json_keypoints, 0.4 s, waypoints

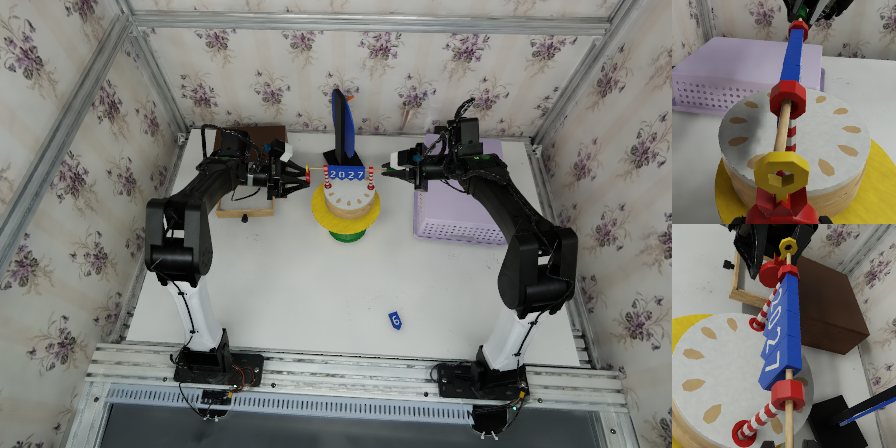R 425 -69 237, 19 91 -37, 89 0 45, 11. L 425 130 193, 10 -98 -20, -99 -11 2, 29. Camera -140 16 950, 50 3 -86, 5 -100 -1
{"right": {"points": [403.2, -178.6, 281.1, 411.6, -69.3, 229.9, 439.3, -69.3, 244.0]}, "left": {"points": [412.2, 246.6, 216.9, 400.1, 126.9, 194.0, 449.0, 132.3, 192.8]}}

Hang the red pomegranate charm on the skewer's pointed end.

{"right": {"points": [403.3, -178.8, 281.0, 416.6, -69.4, 232.3, 434.4, -69.4, 241.4]}, "left": {"points": [412.1, 247.7, 212.8, 405.4, 128.6, 188.3, 446.6, 133.7, 187.2]}}
